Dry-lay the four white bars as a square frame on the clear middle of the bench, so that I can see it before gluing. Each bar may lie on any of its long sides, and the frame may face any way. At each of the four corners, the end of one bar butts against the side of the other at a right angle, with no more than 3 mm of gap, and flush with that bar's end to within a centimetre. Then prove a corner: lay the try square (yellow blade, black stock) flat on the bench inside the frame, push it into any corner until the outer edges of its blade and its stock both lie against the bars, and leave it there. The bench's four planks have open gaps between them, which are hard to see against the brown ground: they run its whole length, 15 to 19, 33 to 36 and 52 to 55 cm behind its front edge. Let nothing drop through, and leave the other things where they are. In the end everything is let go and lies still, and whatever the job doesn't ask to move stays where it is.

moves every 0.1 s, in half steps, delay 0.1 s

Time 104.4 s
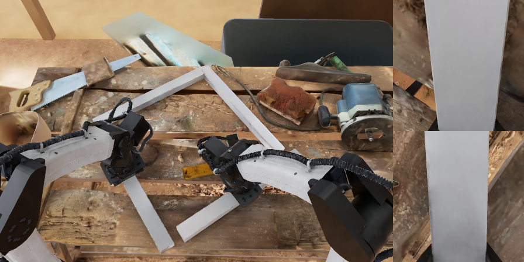C557 R534691326523596514555499417040 L448690337487599510583505556040

R492488512506502502490 L509490519507500492490
R492488512506502502490 L508490515504500493490
R493490508 L509490511504500493490
R498492506 L510490509504500495490
R501496502 L510490509
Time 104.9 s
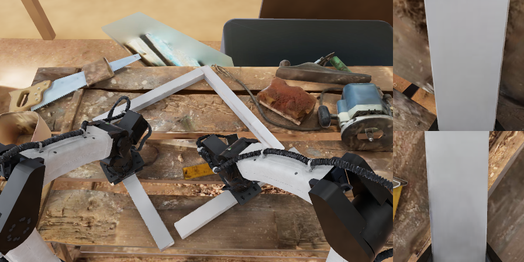C557 R533690327522596516554502416040 L448690338489599511583503556040

R501496502 L506490508
R502496501 L506490508
L504490507
R504498501 L504490507
R504498501 L503492505
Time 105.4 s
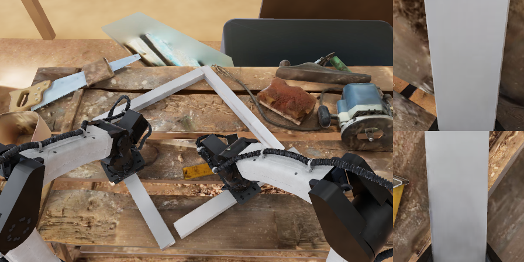C557 R532690327521596516554502416040 L449689339490599512583502556040

R504498501 L501494502
L500496500
hold
hold
hold
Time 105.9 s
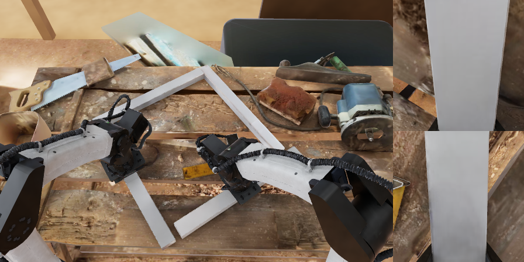C557 R533689327522596517554502416040 L449689339490599512583501556040

hold
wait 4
R496502501 L496504505500502500490
R489504501500502500490 L494508513
R482506503 L490510520
R477510501 L487514523
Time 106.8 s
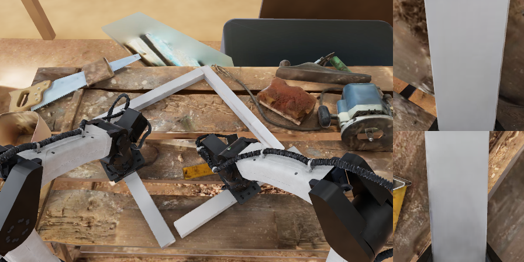C557 R532689328521596518554504416040 L448689340490599513583501556040

R477518499 L489518524
R480522498 L489522522
R482522497 L493524515
R482520499 L495524509493502502490
R488516498 L498522506493502502490
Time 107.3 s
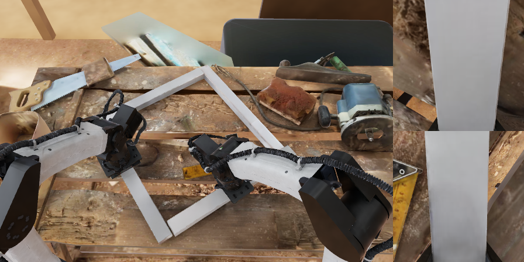C557 R528690329521596518554504416040 L446688343491598515583499556040

R490514497 L499522504494502500490
R494512498 L498522501493502502490
R495512496 L498522499493502502490
R495512496 L498520499
R495512496 L499510502
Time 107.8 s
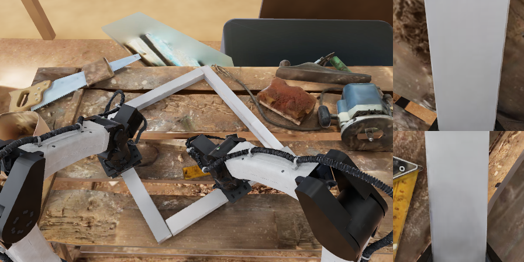C557 R527690329522596518553503415040 L446690343490599513583501556040

R495510496 L501502502
R496506499
hold
hold
hold
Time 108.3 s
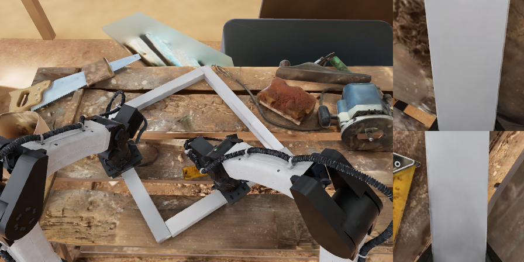C557 R527692328523596517554502416040 L446691343490599512583501555040

R498502501500496500490
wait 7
R500500500500498500514 L500500500500500500515
R501500498500500500513 L500500500500500500515
R503500497500500500534 L499500498500500500536
R506500495499504498523 L498502493498500501523
R514486490497504497512 L495488484493500502512
R517470484494504494500 L491474476491500503500
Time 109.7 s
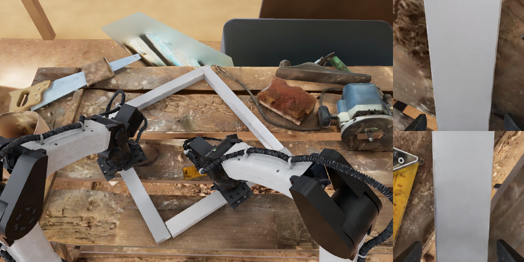C557 R526691329522596517556502417074 L446690344490599513583501555076

R517432484492500493500 L488434478490504505500
R515394486493494496500 L484398470489508507500
R511398512495470503500 L465364471497522510500
R512414531496448507500 L443348466505534512500
R519452539490434505500 L417352456508542515506
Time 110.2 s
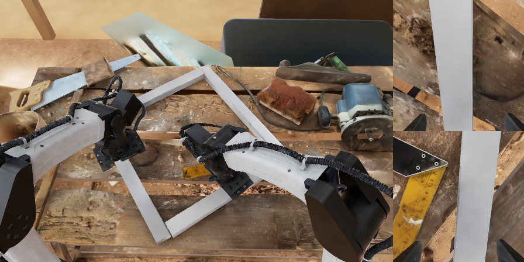C557 R523677333518596521567504426074 L446673345492598517587498549076

R525480547486430504500 L402362451509546517506
R519492548486428506500 L400370451511550520507
R507494552488428511500 L404372452513554521500
R500494554488426513500 L410372452514554517506
R500498556486426512500 L417372451515556513500
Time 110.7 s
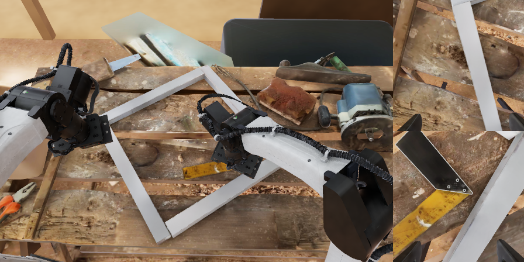C557 R528674343510597520592499461074 L428645341492594533597499526087

R500506556484428512500 L422374453516552509505
R501514552483428509500 L430380456517552507500
R504516549481432509500 L447402463513542504500
R504512547483434509500 L462424467512534502500
R503510537483450507500 L481454473506524500500
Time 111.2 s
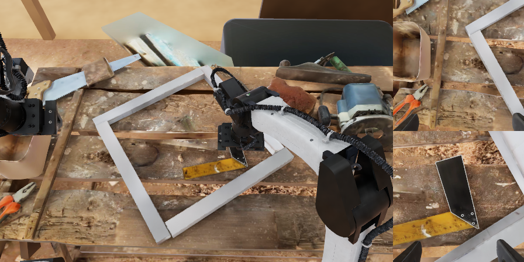C557 R529674357500599517600499503074 L411621337496588548600501506091

R506512523486462506500 L489470480504514499500
R503512509486478506500 L501484484501510498500
R501514502488490507500 L504492487501508498500
R503512497489498509500 L505498489
R504512493489502509500 L505500489
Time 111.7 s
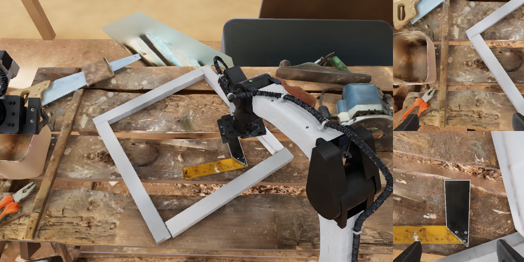C557 R529674362499599515598498522074 L409618336498587550600502501091

R503512490489506509500 L505500491
R503512490489506507500 L503500490
R502512492491508508500 L503500490
R502512492491508508500 L502498492
R502510494491508508500 L502498492
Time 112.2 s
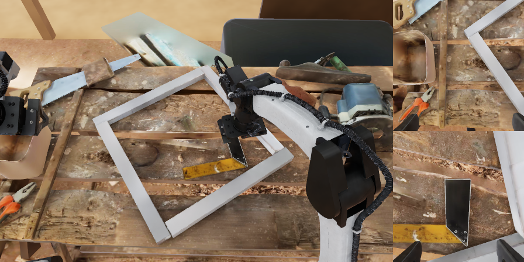C557 R529674362497599513597500522074 L409618335499587549600501500091

R502510494494506506500 L502498494
R499506496495504503500 L501498496
R497502497
hold
hold
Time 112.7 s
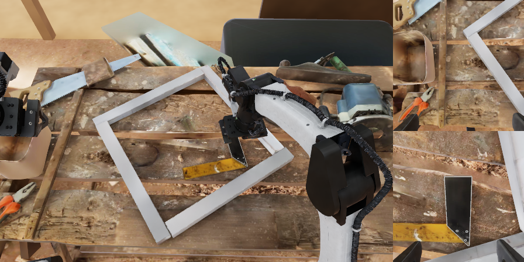C557 R530676361495599510598503520074 L410617335499587550600501499091

hold
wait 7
R498514508504500501500
R493528515508500502500
R493556515508500502500
R495584511
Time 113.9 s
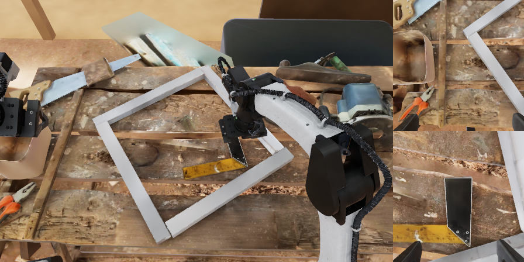C557 R529676362495599511598503520074 L410617335500587550600501499091

R499594502
R499586502500500500500
R498560501
R497542503504500501500
R500528500
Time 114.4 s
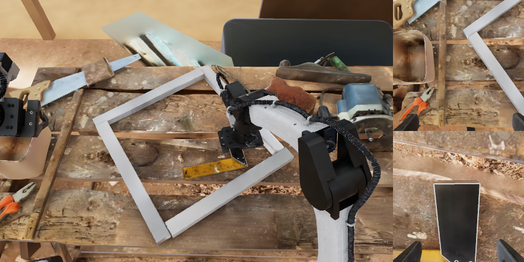C557 R530690361496600509598503520074 L410617335500587550600501499091

R500520500
R501518498
R501518496
R501518496
R501514496
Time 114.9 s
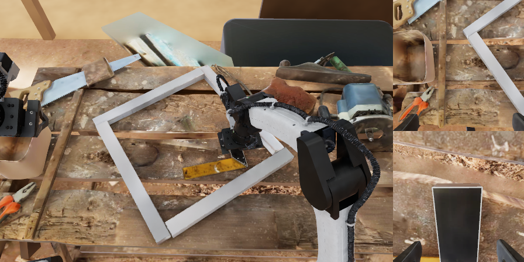C557 R530692361495599509598503520074 L410617335500587550600501499091

R499506502
hold
hold
hold
hold
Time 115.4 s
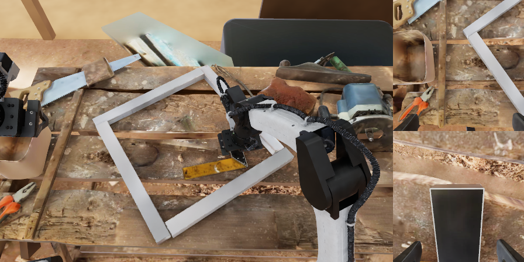C557 R530693361495599510598503520074 L410617335500587550600501499091

hold
R501500498498500499460 L512510495500506500500
R501502498498500499460 L522520490501514502500
R501500496498500499460 L549544469501528502485
R502502494496500499462 L574552456508540502485
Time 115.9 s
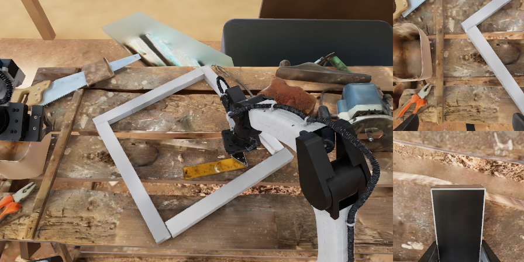C557 R530693361495599510598503520038 L412624332502590544600500495085

R503488490494498498462 L593562443510546503478
R504474487492496498462 L597564442512550502486
R505438497494484498490 L600570447511548499479
R506404508496472499490 L596572452511546499486
R515408532504452501490 L599574455511544497479
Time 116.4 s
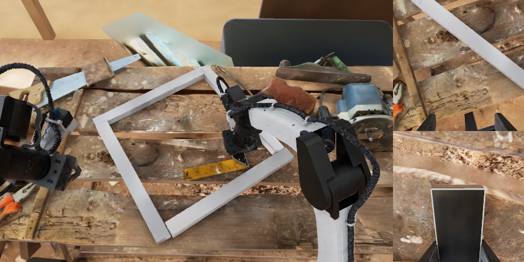C557 R530690360496600507597502523038 L432643315515592536592500461050

R528432544509438505490 L599572457511540497486
R548476536507440504490 L601572456512538495479
R554504527503446503490 L603570458512536495485
R535520517503464503490 L603572456510536495480
R517538505501478504490 L603570456509534492487
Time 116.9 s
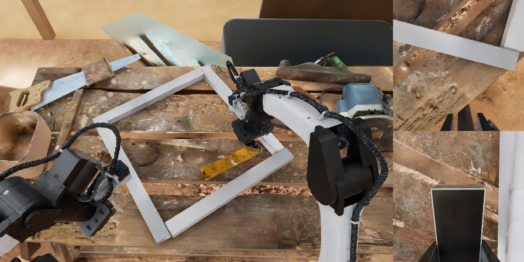C557 R539685367495599509588500548038 L452663299526593524570499428017

R502536499500488506490 L586558466508526494490
R498526499500492506490 L572544476508520494500
R492506506504494507490 L549526492507510496494
R492492512506494508490 L534516500506504495500
R490488512506494508490 L520502508506498494500
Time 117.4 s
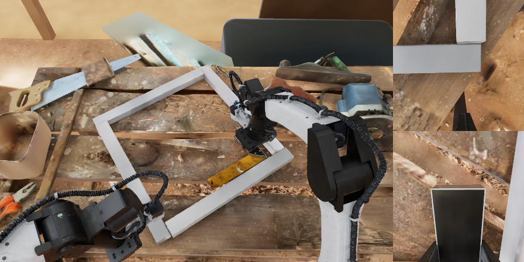C557 R540692365495600506586501551038 L462674289528595517554499416000

R491488510504494507490 L515496511506498494500
R493488508504496507490 L511494512506496494500
R493488508504496507490 L509494511506496495500
R493488508505496506490 L509496511506496495500
R496490507503498505490 L509496511506496495500
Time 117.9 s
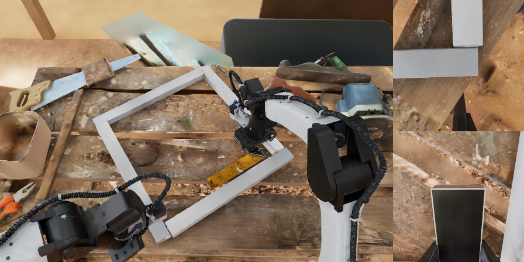C557 R539692365494600506585502552038 L463674290529594518554499416000

R498490506 L508496509505496497500
R501490504 L505496506
R501490504 L503498503
R499490504
R499490504
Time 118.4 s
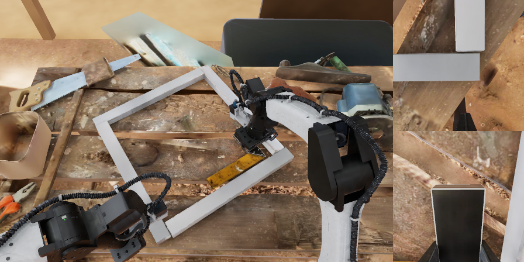C557 R539692366492600506585504553038 L464674291530593520555501417000

R499490504
R499490504
R499492504
R499492504
R499492504
R499492504
R499492504
R499492504
R501496502
R504500499504498501490
R508506494
R512510489500498500490
R513512485
R509514486
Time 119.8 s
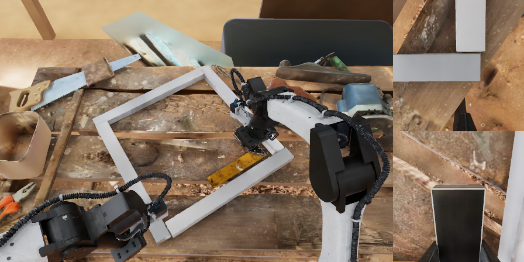C557 R540692366492599508585503553038 L464674291529593520555501417000

R507514485
R505512485
R505514485
R505512485
R504510489
R502504494
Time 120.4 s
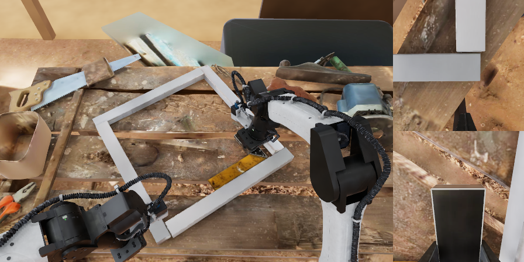C557 R540693365492599507584503554038 L464674291529593520555501417000

hold
hold
hold
hold
R500500500500500500516
R500500500500500500516
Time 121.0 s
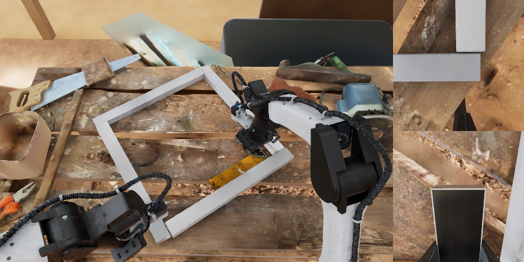C557 R540693365492599507584503554038 L464674291529593520555501417000

R501500498498500499514
R502502494
R504490487494500498500
R506474481490500497500
R505440485492502498500
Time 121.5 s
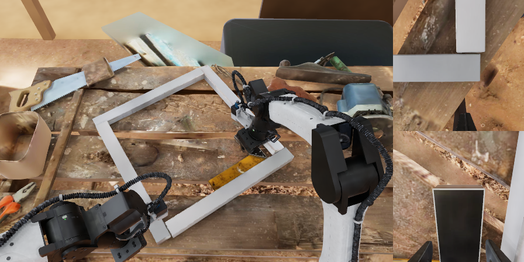C557 R540692365491599507584504554052 L464674291530593520555501417000

R505412489495502496500
R489410495501502498489
R476424490504504499489
R464464481502502499471
R455494476501502498477
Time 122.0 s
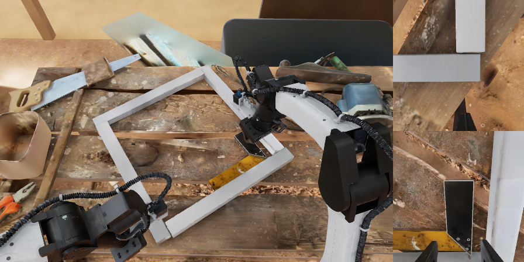C557 R539677365490599511584503554032 L464674291530593520555501417000

R458534479499502498474
R470564482499502498486
R485580489499504498488
R492582500499504496500
R491570501499504496500
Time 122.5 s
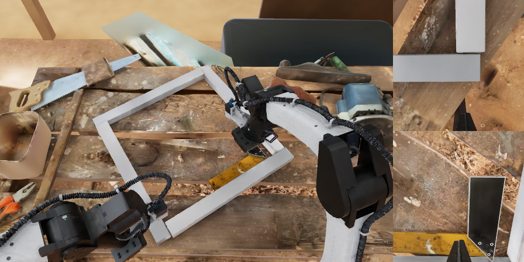C557 R534685360490599509584504555000 L464674291530593520555501417000

R494564498495502494500
R495558494494502494500
R496552493492502493500
R496548493492502493500
R496546493492502493500
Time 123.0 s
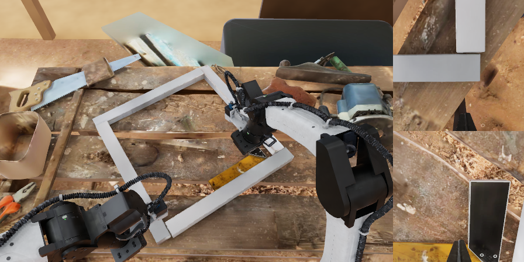C557 R534687360489599511584503555000 L464674291530593520555501417000

R497546491492502493500
R497548491490502493500
R499542491492502493500
R500526494495502494500
R502506499
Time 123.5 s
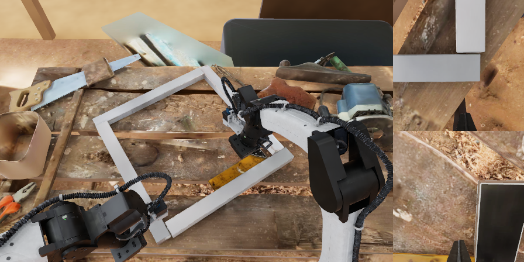C557 R533692359490599507584505554000 L464674291530593520555501417000

R503498503
R503496503
R504496501
hold
hold
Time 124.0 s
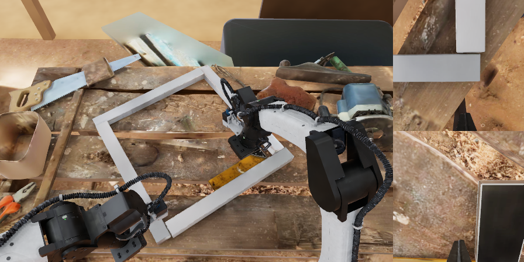C557 R533693359491599507584503554000 L464674291530593520555501417000

hold
R507498504500502500500
R514496510502504501500
R523496513502508501500
R529496515502508501500
R538496518502512501500
R543496517500512500500
R537498516500510500500
R533498514500510500500
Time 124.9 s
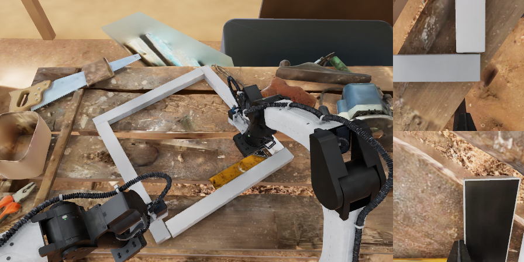C557 R538693361492599508587503550000 L464674291530593520555501417000

R524496510500506500500
R517496507
R513496506
R511496505
R511498505
R511498505
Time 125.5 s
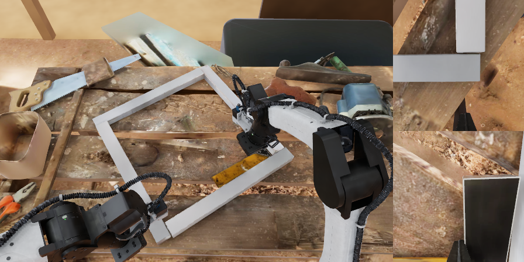C557 R540693362492599508588503548000 L464674291530593520555501417000

R507496504
R503496503
R499496504
R499496504
R498496506
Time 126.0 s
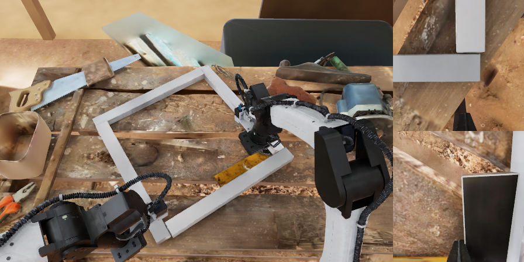C557 R541693362492599508588503547000 L464674291530593520555501417000

R498496506
R498496506
hold
hold
hold
hold
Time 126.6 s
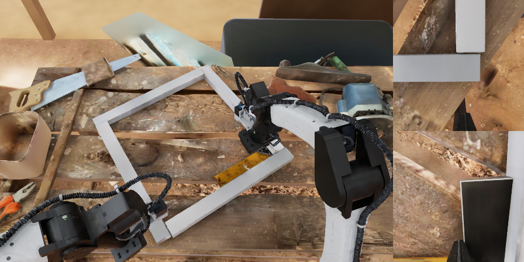C557 R541692363492599509588503547000 L464674291530593520555501417000

R502502499500502500500
R506502502
R506502502
R504502501
R504502501
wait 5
R493502496500498500500 L480492502499498502514
R484504491500496500500 L462484507496494505507
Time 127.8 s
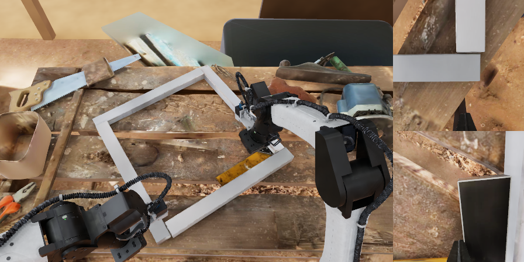C557 R542692363492599509589503546000 L464674291529593520555501417003

R474504484498492499500 L435454526497480503515
R463504476496490499500 L418428544500470500509
R468488467490490497500 L410408554502462494521
R469472463489492496500 L408406555502462494514
R475430465489490496500 L406408555499462496521
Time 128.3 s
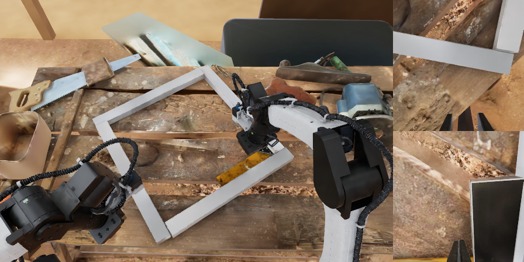C557 R539692361492599507587503549000 L449659303524592531576502435031

R480394471489490496500 L408410554499462496514
R482370478494490498519 L412410555499462496521
R484358476496490501519 L413414557500460494514
R491374468496490501537 L413416559500458494521
R494386465498492501524 L413414559500456494514
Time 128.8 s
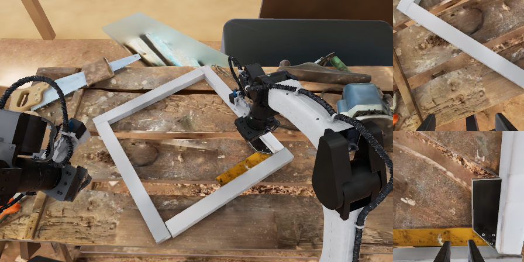C557 R537673364493600506586503551029 L429638319512589543594503467065

R495398463498492501533 L417414560502458494521
R496404465499492502521 L419412561504458493514
R491414474503494503519 L432430550504466495514
R492428479505494504509 L448446541502472494507
R492446479503494503505 L467470525500480494506
